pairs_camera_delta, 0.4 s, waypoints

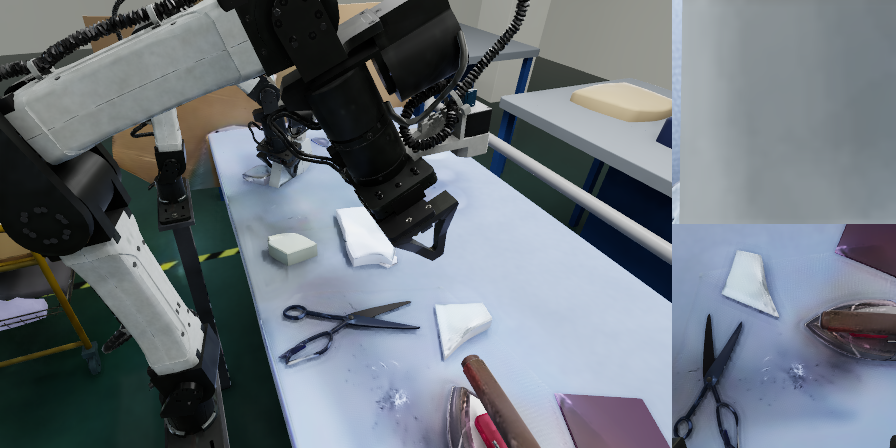R 81 -2 452, 45 62 64, 33 55 -77, 94. L -143 -149 1134, 5 58 81, 88 36 -32, 61. Camera 570, 0 -81 -59

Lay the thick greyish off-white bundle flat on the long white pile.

R: position x=+0 y=+0 z=+0 | L: position x=+0 y=-43 z=-43 rotation rx=-0.4 ry=+0.1 rz=+0.0 grip=+33
